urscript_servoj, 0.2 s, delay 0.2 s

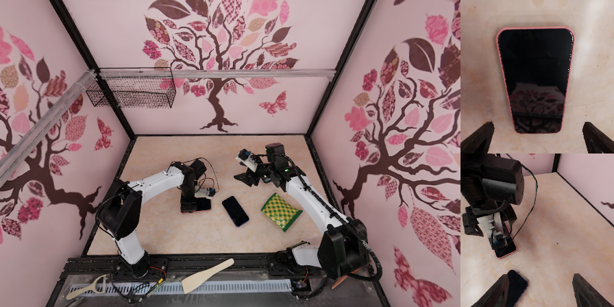R joints 17 76 60 -25 -39 -33, 314 -96 227, 37 78 -51, 92 -40 6, 65. L joints -34 103 72 -60 -1 52, 264 130 53, -1 4 -100, -100 -6 1, 92. Camera -130 -45 877, 64 -2 -77, -2 -100 0
servoj([0.3006, 1.3314, 1.0440, -0.4312, -0.6860, -0.5762]) # right
rq_move(77) # right
servoj([-0.5907, 1.8064, 1.2639, -1.0525, -0.0236, 0.9069]) # left
rq_move(2) # left

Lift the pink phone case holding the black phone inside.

servoj([0.3184, 1.2624, 1.0035, -0.2701, -0.8165, -0.3996]) # right
rq_move(76) # right
servoj([-0.5890, 1.8050, 1.2355, -1.0178, 0.0027, 0.8941]) # left
rq_move(1) # left
